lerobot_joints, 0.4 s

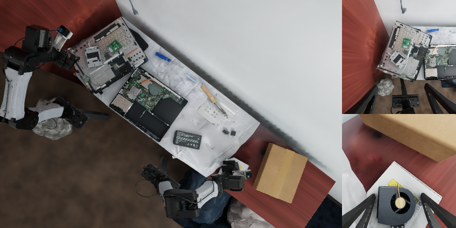R joints -47 99 46 0 -2 -3, 280 -601 29, 44 -41 -80, -69 -72 -1, 95. L joints 14 77 97 -85 6 12, 271 356 303, 44 0 -90, 0 -100 0, 95. Camera 282 -170 1265, 3 2 -100, 59 -81 0
{"right_j1.pos": -47.4, "right_j2.pos": 99.4, "right_j3.pos": 46.0, "right_j4.pos": 0.3, "right_j5.pos": -2.5, "right_j6.pos": -3.0, "right_grip.pos": 100, "left_j1.pos": 13.7, "left_j2.pos": 77.3, "left_j3.pos": 97.2, "left_j4.pos": -84.9, "left_j5.pos": 6.4, "left_j6.pos": 12.2, "left_grip.pos": 100}

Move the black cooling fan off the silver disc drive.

{"right_j1.pos": -47.3, "right_j2.pos": 99.5, "right_j3.pos": 46.3, "right_j4.pos": -1.6, "right_j5.pos": -2.5, "right_j6.pos": -3.1, "right_grip.pos": 56, "left_j1.pos": 13.7, "left_j2.pos": 77.3, "left_j3.pos": 97.2, "left_j4.pos": -84.9, "left_j5.pos": 6.4, "left_j6.pos": 12.2, "left_grip.pos": 100}
